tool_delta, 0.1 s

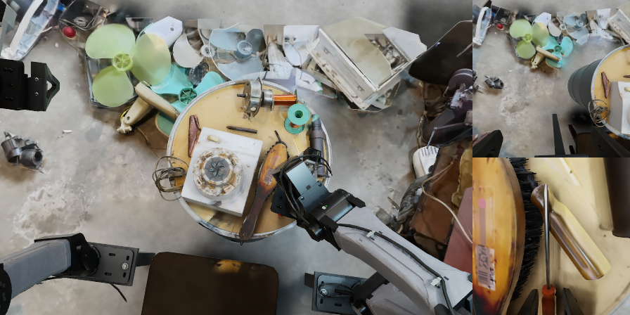R 113 802 124, -16 95 28, 94 23 -24, 26. L -335 518 264, 7 89 45, 99 -2 -13, 92. Camera 822, 0 97 26, 100 0 0

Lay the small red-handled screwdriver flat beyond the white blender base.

R500499500501499499496
